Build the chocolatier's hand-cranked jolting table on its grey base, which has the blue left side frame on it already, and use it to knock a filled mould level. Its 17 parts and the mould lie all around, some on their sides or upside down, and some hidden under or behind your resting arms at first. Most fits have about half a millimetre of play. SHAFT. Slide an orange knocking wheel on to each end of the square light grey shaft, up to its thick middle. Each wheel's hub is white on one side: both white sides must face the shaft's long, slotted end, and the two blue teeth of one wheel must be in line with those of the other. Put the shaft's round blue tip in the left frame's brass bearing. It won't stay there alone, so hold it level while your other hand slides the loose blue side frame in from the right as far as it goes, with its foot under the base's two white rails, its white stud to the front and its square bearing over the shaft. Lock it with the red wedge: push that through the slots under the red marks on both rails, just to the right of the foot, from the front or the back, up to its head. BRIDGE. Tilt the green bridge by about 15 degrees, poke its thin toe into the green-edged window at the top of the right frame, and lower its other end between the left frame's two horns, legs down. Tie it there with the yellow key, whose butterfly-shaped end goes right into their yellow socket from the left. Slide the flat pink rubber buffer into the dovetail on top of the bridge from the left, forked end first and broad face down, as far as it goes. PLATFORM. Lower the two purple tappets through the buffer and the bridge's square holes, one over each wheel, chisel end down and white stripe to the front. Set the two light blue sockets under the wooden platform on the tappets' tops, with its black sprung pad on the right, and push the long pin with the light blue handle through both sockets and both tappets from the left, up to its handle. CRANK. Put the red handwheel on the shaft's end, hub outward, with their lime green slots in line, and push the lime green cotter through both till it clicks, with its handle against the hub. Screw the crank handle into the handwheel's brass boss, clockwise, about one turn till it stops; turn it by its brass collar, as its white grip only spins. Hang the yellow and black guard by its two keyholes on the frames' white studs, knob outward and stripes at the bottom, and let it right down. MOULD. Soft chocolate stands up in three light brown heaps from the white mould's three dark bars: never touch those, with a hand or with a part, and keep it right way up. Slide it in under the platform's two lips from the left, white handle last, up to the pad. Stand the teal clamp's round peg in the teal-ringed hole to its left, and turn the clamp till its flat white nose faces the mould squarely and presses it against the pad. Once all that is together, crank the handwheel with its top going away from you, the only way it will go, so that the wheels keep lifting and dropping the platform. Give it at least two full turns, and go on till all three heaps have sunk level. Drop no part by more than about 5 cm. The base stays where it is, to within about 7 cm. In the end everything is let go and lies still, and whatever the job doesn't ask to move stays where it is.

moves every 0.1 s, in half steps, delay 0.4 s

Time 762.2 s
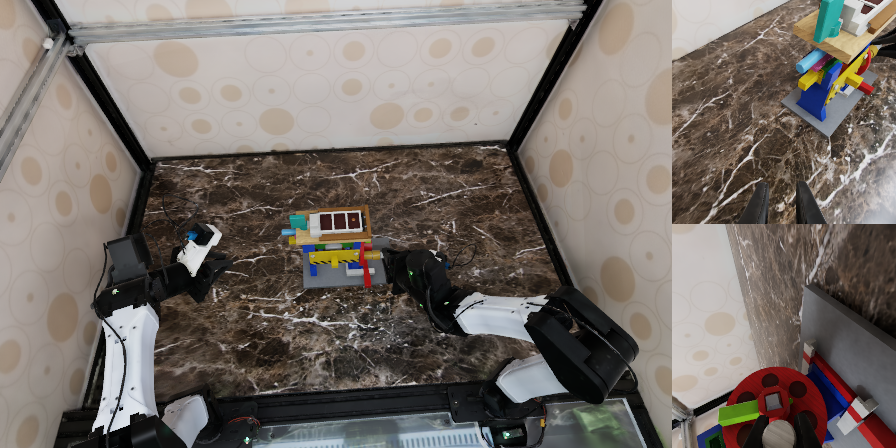C557 R528712364459548578501585448015 L443683344559552562573500431019

R467414544521492517500
R468406554527496518500
R470412554525496516500
R472420556523496516500
R474426556523496516500
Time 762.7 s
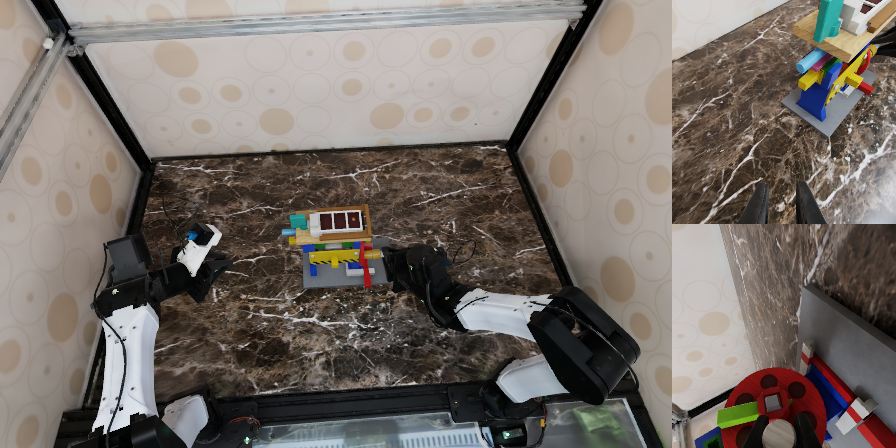C557 R528712364458551575503584445015 L443683344559552562573500431019

R476430558521498514500
R476436558521498512500
R478444559519498511500
R478450559519498511500
R478450559519498511500
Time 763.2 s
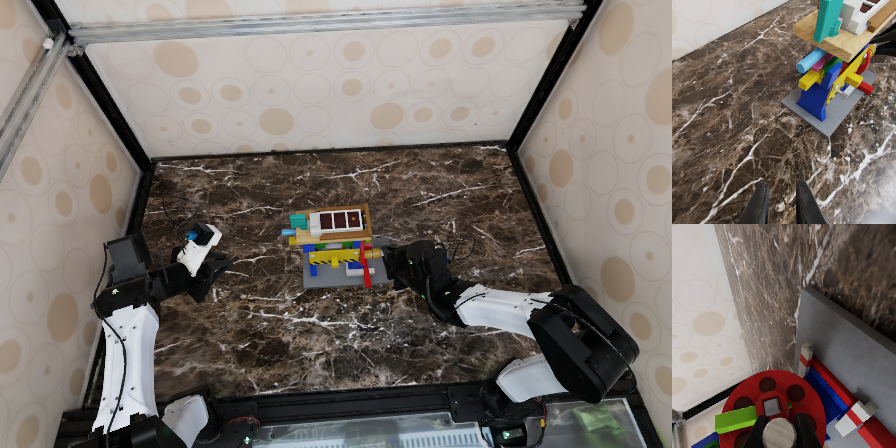C557 R528712365457553573505582443015 L443683344559552562573500431019

R478440561521500512500
R476434560523500514500
R474438560523498514500
R468438560523496514500
R464436558523494516500
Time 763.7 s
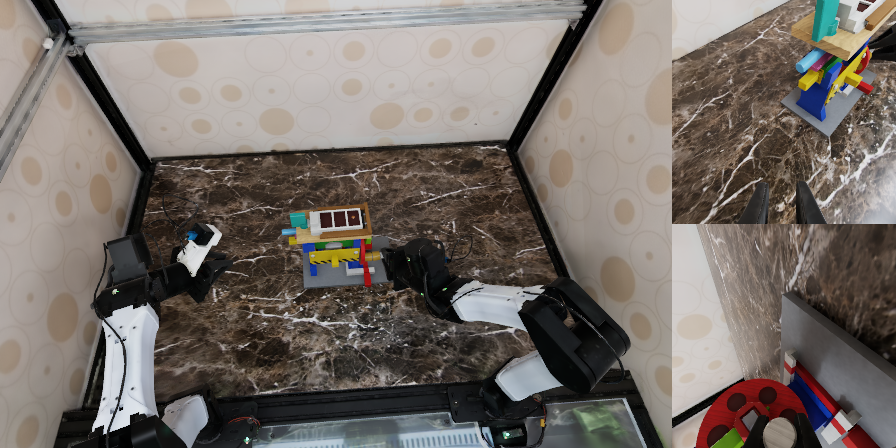C557 R528716366457557570507580440015 L443683344559552562573500431019

R462432555525492518500
R458430551525492518500
R458430549525492518500
R460430549525492518500
R460430549525492518500
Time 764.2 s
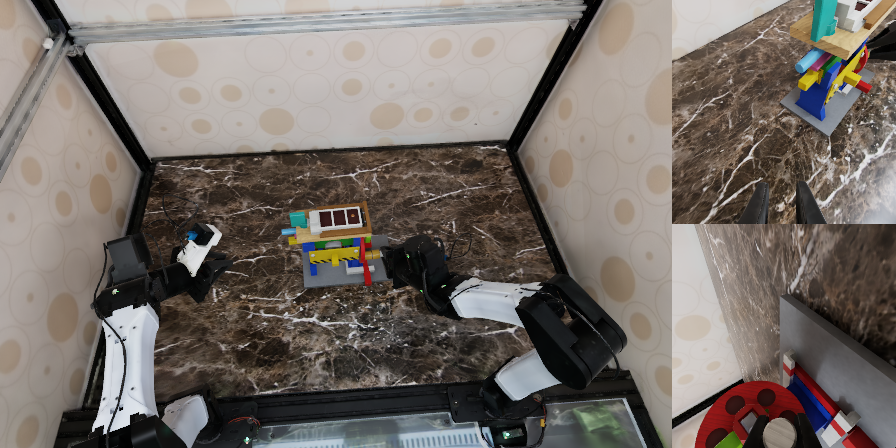C557 R528717367457558570508579439015 L443683344559552562573500431019

R460430549525494518500
R460430549525494518500
R460430549525494518500
R460430549525494518500
R460430549525494518500
R461484509525492520500
R460538467525492520500
R458528467525490522500
R456514471513486517500
R452504471501480510500
R448498468497476510500
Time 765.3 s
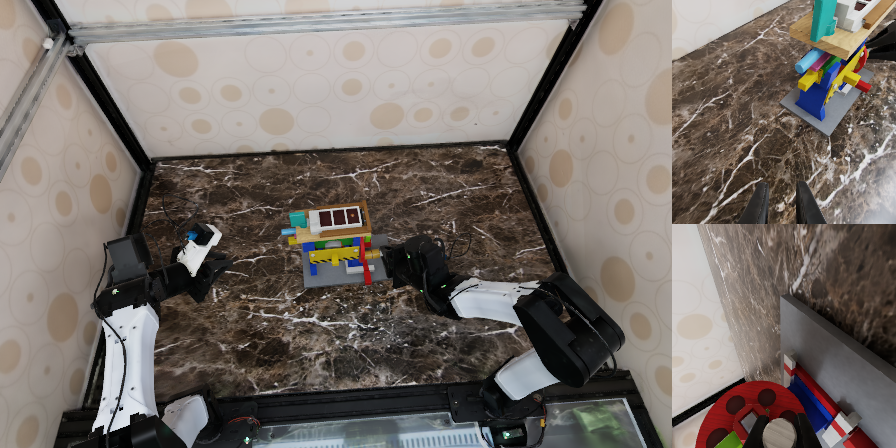C557 R528717367456547577502586449015 L443683344559552562573500431019

R446488470499476512500
R444476474501474514500
R444468476503474514500
R442462476505474516500
R441454480507476517500
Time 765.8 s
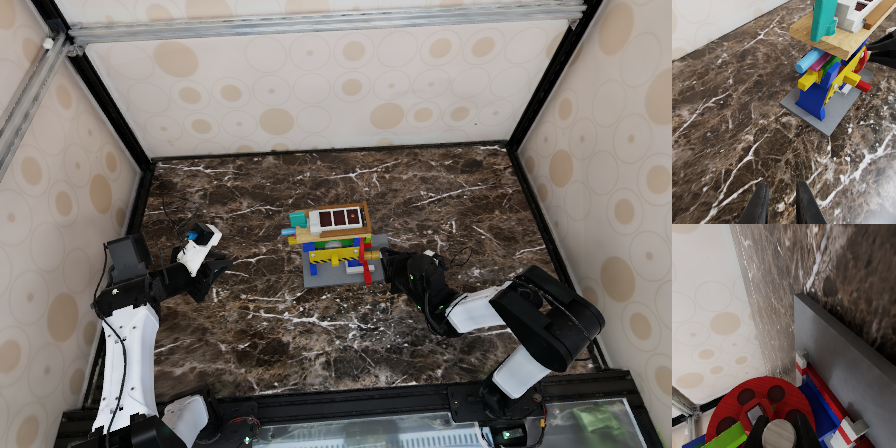C557 R528717367457541581498589454015 L443683344559552562573500431019

R441448482509476519500
R441442484511478519500
R441438486513478521500
R441432488513478521500
R441428490514478523500
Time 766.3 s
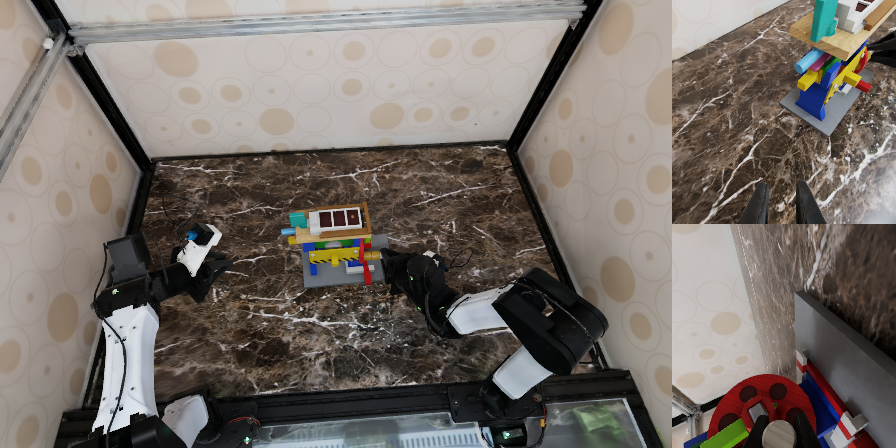C557 R528716366457541581498589454015 L443683344559552562573500431019

R440424492514478523500
R440426494515478521500
R440424494514478523500
R440422496514478523500
R444428494513480521500
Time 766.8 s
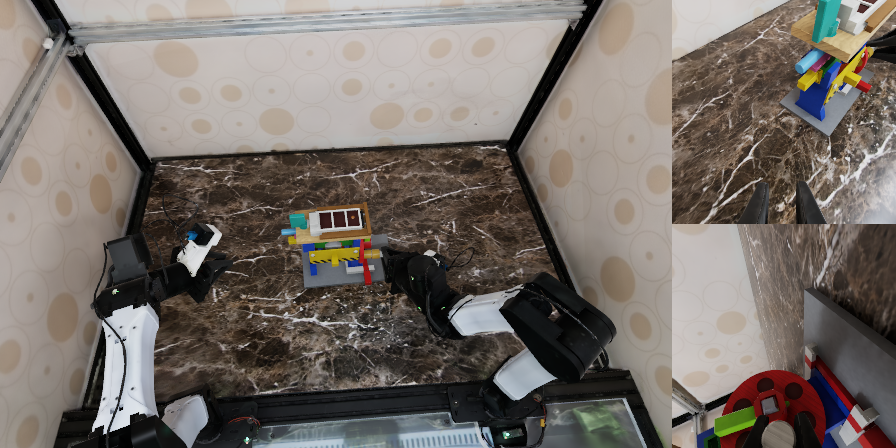C557 R528713366458539582496589455015 L443683344559552562573500431019

R448434492511480519500
R455452485505480512500
R459470481499480508500
R466490476494480504500
R472508474488480499500
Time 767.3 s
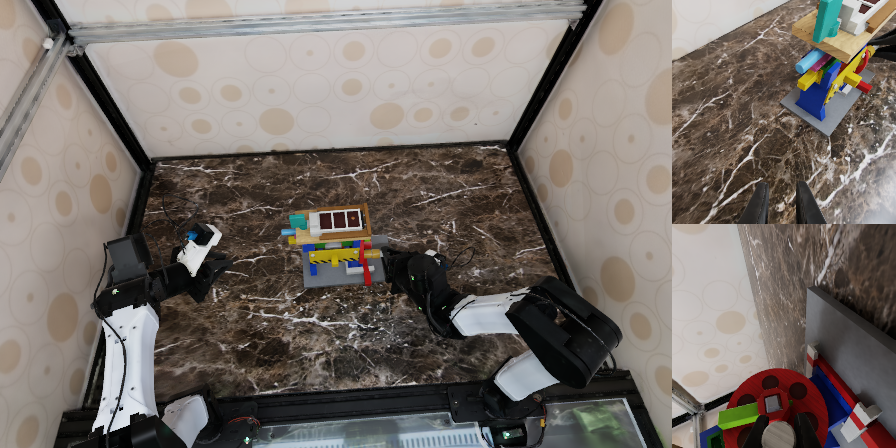C557 R528712365458541581497589454015 L443683344559552562573500431019

R472508476490482499500
R469506480492482499500
R469502482494482500500
R469502482496482500500
R469502482496482502500
